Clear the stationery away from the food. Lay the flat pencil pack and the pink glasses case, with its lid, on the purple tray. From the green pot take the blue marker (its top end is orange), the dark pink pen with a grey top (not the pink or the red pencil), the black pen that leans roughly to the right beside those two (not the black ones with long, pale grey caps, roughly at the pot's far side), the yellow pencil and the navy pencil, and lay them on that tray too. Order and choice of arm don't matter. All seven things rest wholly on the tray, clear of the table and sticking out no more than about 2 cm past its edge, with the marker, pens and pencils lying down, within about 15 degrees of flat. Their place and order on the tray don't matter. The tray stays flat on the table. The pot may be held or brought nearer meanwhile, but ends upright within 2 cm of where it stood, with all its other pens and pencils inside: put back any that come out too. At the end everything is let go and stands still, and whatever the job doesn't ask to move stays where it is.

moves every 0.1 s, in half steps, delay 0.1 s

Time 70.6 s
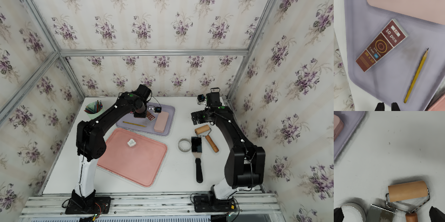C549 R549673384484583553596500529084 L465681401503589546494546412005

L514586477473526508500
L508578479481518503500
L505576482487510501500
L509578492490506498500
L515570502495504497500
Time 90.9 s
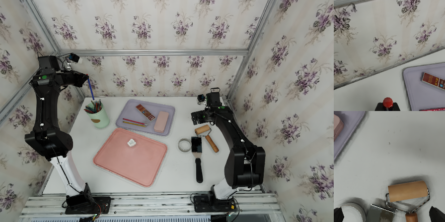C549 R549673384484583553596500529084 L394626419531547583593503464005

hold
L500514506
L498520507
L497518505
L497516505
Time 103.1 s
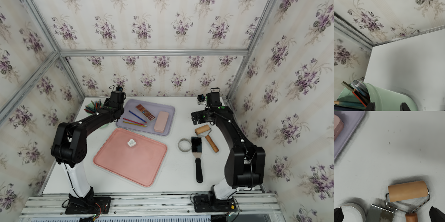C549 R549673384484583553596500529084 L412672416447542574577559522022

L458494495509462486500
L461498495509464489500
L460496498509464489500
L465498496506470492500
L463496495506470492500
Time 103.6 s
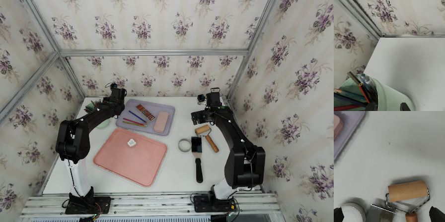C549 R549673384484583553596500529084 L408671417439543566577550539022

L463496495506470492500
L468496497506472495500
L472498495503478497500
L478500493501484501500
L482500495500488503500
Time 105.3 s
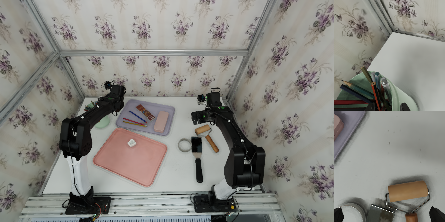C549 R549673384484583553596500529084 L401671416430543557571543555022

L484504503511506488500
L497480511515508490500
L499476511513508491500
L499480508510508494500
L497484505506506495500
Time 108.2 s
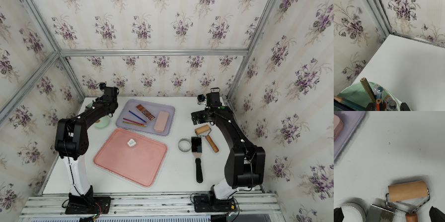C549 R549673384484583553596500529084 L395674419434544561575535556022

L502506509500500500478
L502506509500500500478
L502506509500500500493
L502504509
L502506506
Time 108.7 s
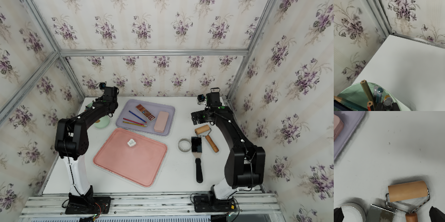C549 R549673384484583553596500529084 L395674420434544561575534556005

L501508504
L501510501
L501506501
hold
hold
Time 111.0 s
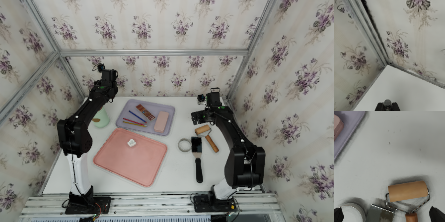C549 R549673384484583553596500529084 L400645429435532569576530558005

L535346461535506512496
L531358459534504508496
L521386460526502509496
L507432472515500505496
L501462480508500503496
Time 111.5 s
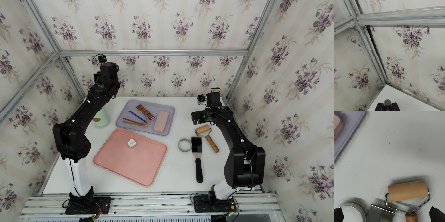C549 R549673384484583553596500529084 L407626426437517575577526559005

L498480483
L498482483
L498484483
L498484483
L498482486
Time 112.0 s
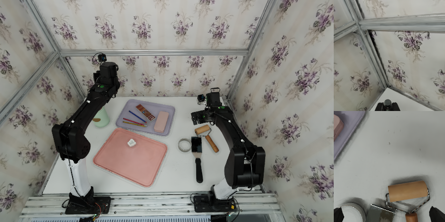C549 R549673384484583553596500529084 L407623425436515576576526559005

L499484490
L500490494
hold
L504508502
L503508503
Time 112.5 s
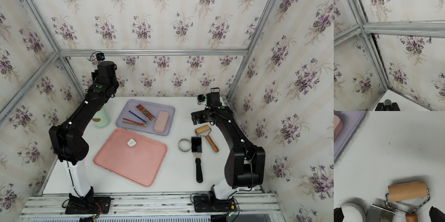C549 R549673384484583553596500529084 L407620423436513576576524560005

L501506501
L500504503
L500504503
L499504501
L500504503
L499504501
L500504503
L511486506497502503506
L521468511494504505500
L544472498487514512500
L563494487476524518500
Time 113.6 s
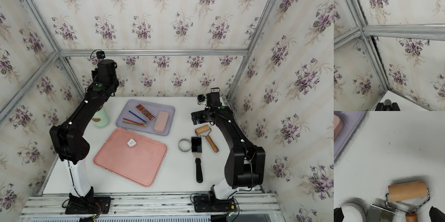C549 R549673384484583553596500529084 L408618423437513576577525559005

L575528473464530526500
L577528464463534528500
L572514455467536526500
L568506453472536525500
L565514456472536525500
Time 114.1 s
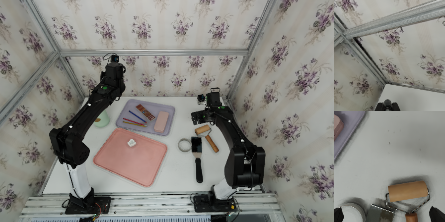C549 R549673384484583553596500529084 L423620418449520584581546538005

L565526461470538527500
L561540467469538528500
L558550469466538528500
L553556469467538526500
L551558470467538526500
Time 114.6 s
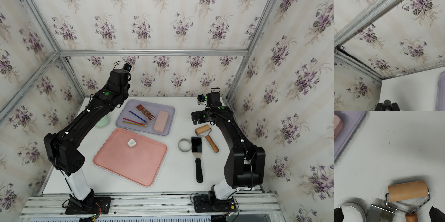C549 R549673384484583553596500529084 L435627411464530589577564509005

L546564470469538525500
L544566474472538525500
L541572474470540524500
L541574477470540524500
L541572477472540522500
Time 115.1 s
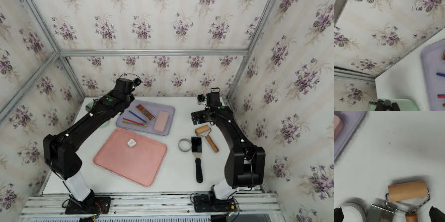C549 R549673384484583553596500529084 L442642406478544587563574479005

L541572477472540522500
L541574474470540524500
L543572476472540522500
L543578476470540524500
L541588477469540525500
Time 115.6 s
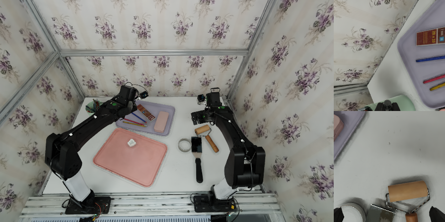C549 R549673384484583553596500529084 L448656402489557582544576453005

L541596477466540525500
L542608478463540528500
L541616477461540529500
L541618474461540529500
L539614471460538527500
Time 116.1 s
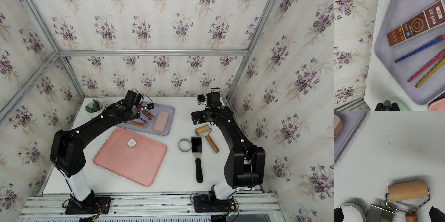C549 R549673384484583553596500529084 L455670398496569572519571433005

L537612470462538526500
L536610471462538526500
L536604474464538526500
L528574480473528518500
L523568487481520512500
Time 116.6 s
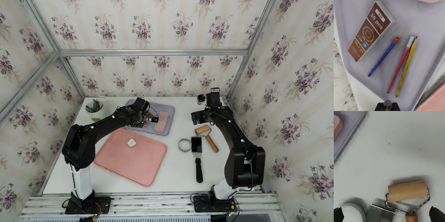C549 R549673384484583553596500529084 L460690394496582556492556418005

L519566491487516506500
L514574495490510504500
L512588495491508502500
L511590498490506501500
L514584504493504498500
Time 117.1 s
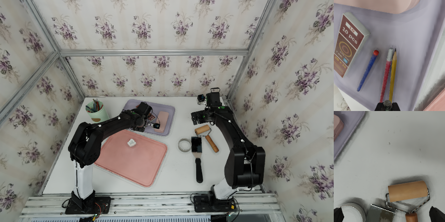C549 R549673384484583553596500529084 L461700392496585552483551415005

L519570512
L518564514
L514548509
L510534505
L507526499
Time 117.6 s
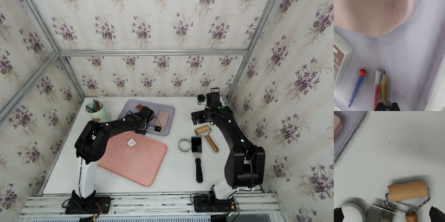C549 R549673384484583553596500529084 L463709395497585552482551416005

L506524498
L507524496494500500518
L506524495494500500518
L504516496494500500512
hold
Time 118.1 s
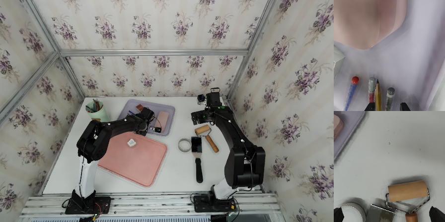C549 R549673384484583553596500529084 L463713394497587550482549415021

L503492503
L501490501
L500472497
L499452490
L501420486
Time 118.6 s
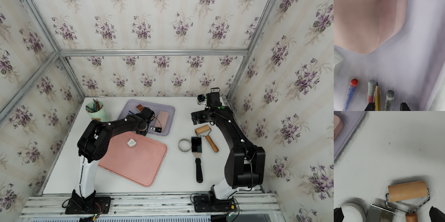C549 R549673384484583553596500529084 L464713394497587549482548414022

L500390482
L500380484506500498500
L497388487506500498500
L492426488
L491462487
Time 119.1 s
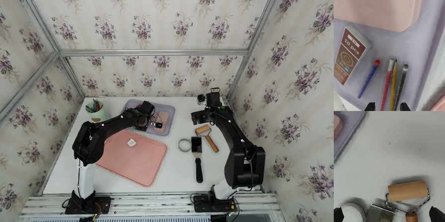C549 R549673384484583553596500529084 L465698393498587550482549415022

L489480488
L493480493
L496478496
L496476498
L497476497
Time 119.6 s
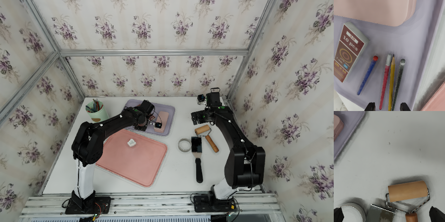C549 R549673384484583553596500529084 L464697392497588548482547413022

L499480499
L499488499
hold
L497508500
L499508499
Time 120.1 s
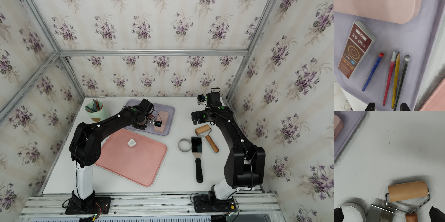C549 R549673384484583553596500529084 L465693391498587550482549415022

L499508499
L499508499
L497508500
L497508500
L499508499
L499508499
L497506500
L499506501
L500504500
L499504501
L499504501
L500504500
L500504500
L500504500
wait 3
L482488500502492490495
L462474499503486482495
L441450496505478469500
L425414505511470458500
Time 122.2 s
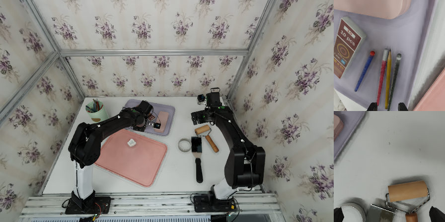C549 R549673384484583553596500529084 L461697390497588547485546413018

L423390510517468450500
L430390509517468447500
L435404502513470446500
L438414499512472447500
L436416498510472448500
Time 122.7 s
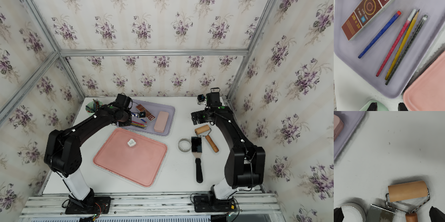C549 R549673384484583553596500529084 L443682391507584553518552416018

L436412498512472447500
L436410498512472447500
L435410493512472447500
L437412492512474447500
L437414489510474448500
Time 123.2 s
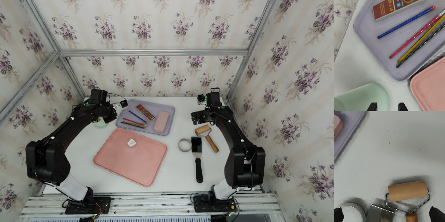C549 R549673384484583553596500529084 L425670391516578561550547427018

L438414488510474448500
L438410488510474448500
L442406492513476448500
L444402497516476449500
L448410501517476450500
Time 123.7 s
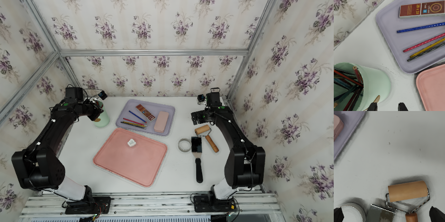C549 R549673384484583553596500529084 L408661390522571567576530442018

L450420501518476452500
L456434507518474452500
L455442513521474452500
L459458517523474453500
L459474517521472452500
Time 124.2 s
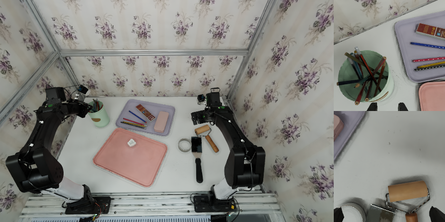C549 R549673384484583553596500529084 L395656392525562574592509462018

L462484520520472453500
L460486527523472453500
L460490533524472455500
L460500536522470456500
L457508539522470456500
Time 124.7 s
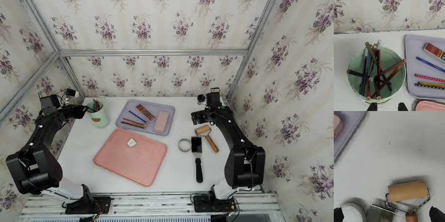C549 R549673384484583553596500529084 L387662394523552582597483483018

L457508539521470457500
L466492531520480469500
L469484528520482474500
L474480525521484479500
L475488523518486478500
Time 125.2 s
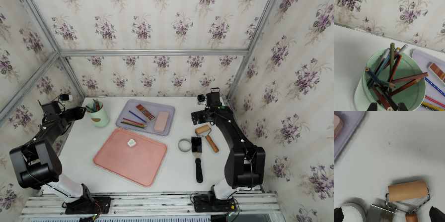C549 R549673384484583553596500529084 L380669399518544588593462499018

L476494518515488481500
L481486514513492488500
L484482512513492491500
L485480513512494492500
L482488513512492492500
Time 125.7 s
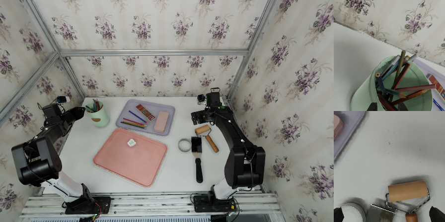C549 R549673384484583553596500529084 L377671401516539591588453505018

L481494512509492492500
L480496510509492492500
L481490509509492495500
L484486506509494498500
L488482505508496501500
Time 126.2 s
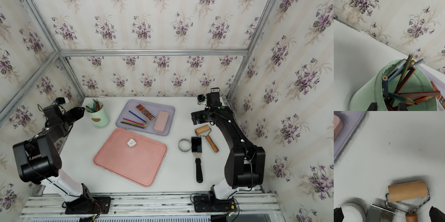C549 R549673384484583553596500529084 L376673402514537592584447509018

L490482504510498502500
L490484504508498503500
L490484504508500503500
L493484504507500502500
L496488504
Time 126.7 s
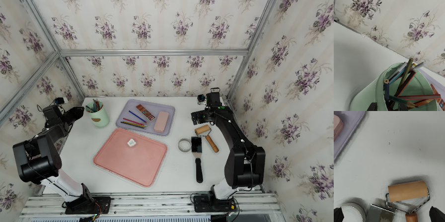C549 R549673384484583553596500529084 L374672402513535593584447509018

L500492503
L503494503
L503496500
hold
hold
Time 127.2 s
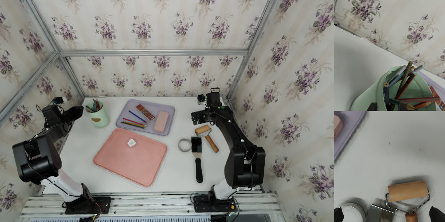C549 R549673384484583553596500529084 L374671403512534593584447508018

hold
hold
hold
L500506516
L502512530500498503500
L502510530
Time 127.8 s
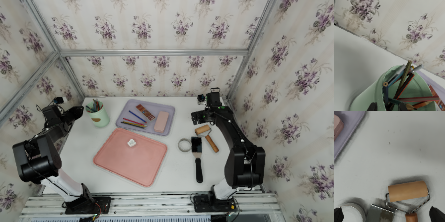C549 R549673384484583553596500529084 L374672403513534593584446508018

L501504531504496504500
L504496531505498506500
L501492531507498505500
L501492528504498504500
L501492526504496504500
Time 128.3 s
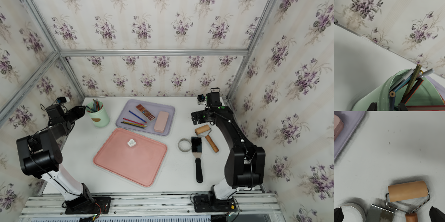C549 R549673384484583553596500529084 L374675407513534593584447508018

L504492526504496504500
L504496526
L504498526
L501496523
L500492518
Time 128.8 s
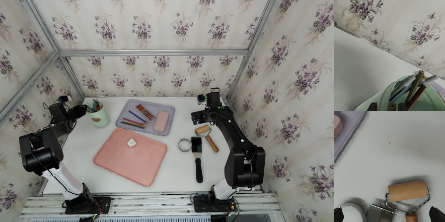C549 R549673384484583553596500529084 L374676411512534593584447508018

L501490513
L501488510
L501490510
L502492509
L502492509
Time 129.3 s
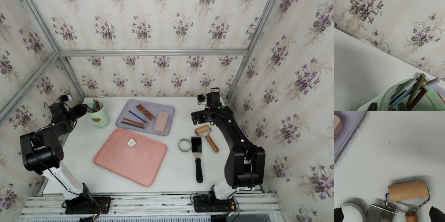C549 R549673384484583553596500529084 L374676412511534593585448509018

L501496504
hold
hold
hold
hold
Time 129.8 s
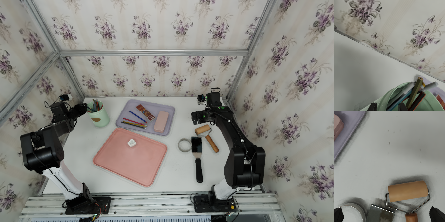C549 R549673384484583553596500529084 L375675413510533594585448509018

L504500502
L507498502
L507500502
L506498500
L503498500
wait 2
L500500500500502500483
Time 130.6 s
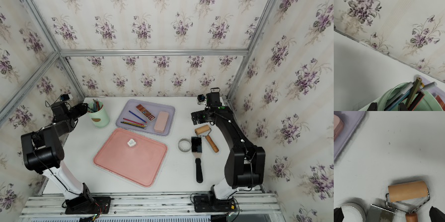C549 R549673384484583553596500529084 L375675413510533594585448509018

L500500500500502500483
L503500500500502500495
hold
hold
hold
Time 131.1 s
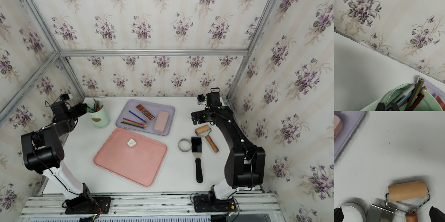C549 R549673384484583553596500529084 L375675413510533594585448509004

hold
hold
hold
hold
hold
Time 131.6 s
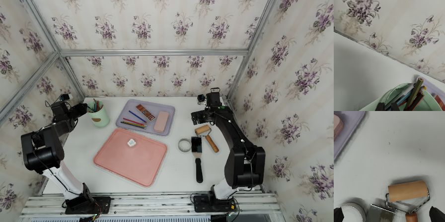C549 R549673384484583553596500529084 L375675413511533594585448508004

L497494500
L493488498
L490482498500500503497
L490480498
L495482497
L495486497
L493488495
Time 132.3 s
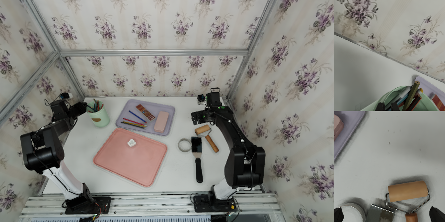C549 R549673384484583553596500529084 L376673414512533594586449507004

L493488495
L493488495
L493486495
L493486495
L495486497
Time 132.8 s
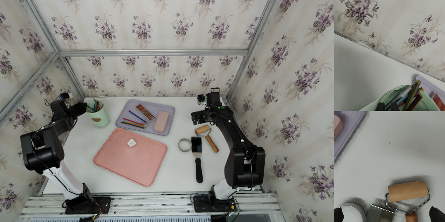C549 R549673384484583553596500529084 L376674414512534593586449507004

L497486497
L499486499
L499486499
L500490500
L500494500
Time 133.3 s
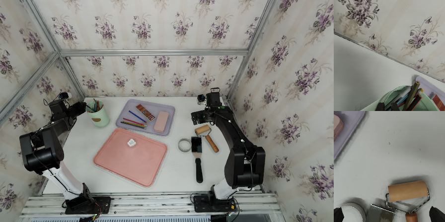C549 R549673384484583553596500529084 L375672413512533594586449508004

hold
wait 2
L493486501499500501497
L486474499498500504497
L480458499
L478456496
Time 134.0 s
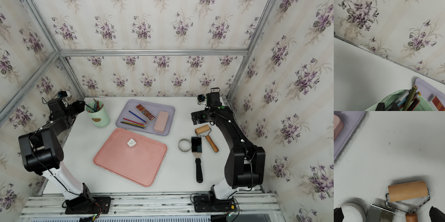C549 R549673384484583553596500529084 L374670414511533594586450508004

L475454493500500500497
L474454491500500500497
L472450487501498499497
L472446487503498500497
L472438477508494501497
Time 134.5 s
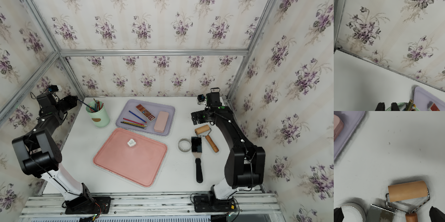C549 R549673384484583553596500529084 L367658413508531595587452508004

L471434470514492501497
L468432458518490500497
L467432451523488499497
L468438443524488497497
L468444437526486496497
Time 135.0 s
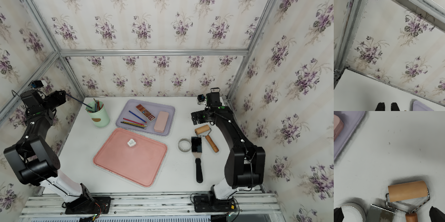C549 R549673384484583553596500529084 L360642407501521598588454508004

L470446430526486496497
L473448425529486496497
L480456432524490497497
L485466444521492497497
L493486471513498497497
